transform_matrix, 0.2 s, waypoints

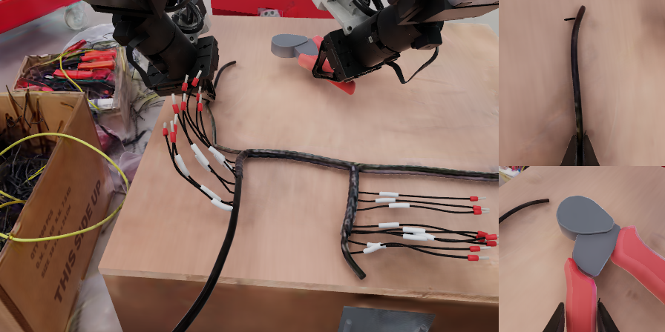R 557 -70 49, 57 44 -69, 60 -80 -1, 27. L 530 109 17, 42 -36 -83, -20 -93 31, 4. Camera -38 25 379, 74 3 -67, 4 -100 0
right matrix: 0.557 0.603 0.571 0.557 0.411 -0.798 0.441 -0.070 0.721 -0.011 -0.692 0.049; gripper: 0.027
left matrix: 0.888 -0.197 0.416 0.530 -0.037 -0.931 -0.363 0.109 0.459 0.307 -0.834 0.017; gripper: 0.004

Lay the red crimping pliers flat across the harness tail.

right matrix: 0.555 0.613 0.562 0.558 0.418 -0.790 0.449 -0.069 0.719 -0.015 -0.695 0.048; gripper: 0.000
left matrix: 0.887 -0.199 0.416 0.530 -0.040 -0.932 -0.360 0.109 0.460 0.302 -0.835 0.017; gripper: 0.000
